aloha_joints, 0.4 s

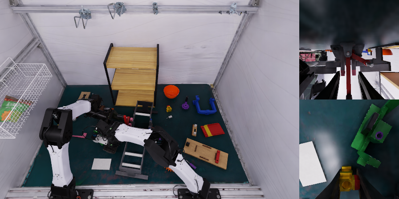R joints 61 133 106 -47 -4 -14, 243 150 14, 8 28 -96, 96 -26 0, 34. L joints -8 122 84 -49 61 -91, 374 106 80, -9 -87 -49, 99 -13 4, 42. Camera -139 -67 873, 66 0 -75, -1 -100 0
[-0.140, 2.130, 1.466, -0.863, 1.059, -1.588, 0.46, 1.059, 2.323, 1.850, -0.812, -0.075, -0.245, 0.37]

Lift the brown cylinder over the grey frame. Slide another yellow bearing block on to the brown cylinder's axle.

[-0.140, 2.130, 1.466, -0.863, 1.059, -1.588, 0.46, 1.058, 2.317, 1.836, -0.795, -0.077, -0.244, 0.71]
